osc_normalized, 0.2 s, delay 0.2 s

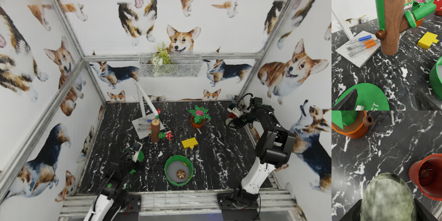R 418 -380 129, 35 30 -89, 58 -81 -5, 69. L 217 206 148, 78 -42 -45, -51 -86 -8, 83. Camera -129 70 893, 66 -1 -75, -2 -100 -1

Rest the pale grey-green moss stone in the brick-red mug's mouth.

[0.121, -0.083, 0.033, -0.014, -0.016, -0.081, -0.34, 0.010, 0.114, -0.071, 0.056, 0.044, -0.042, -0.75]
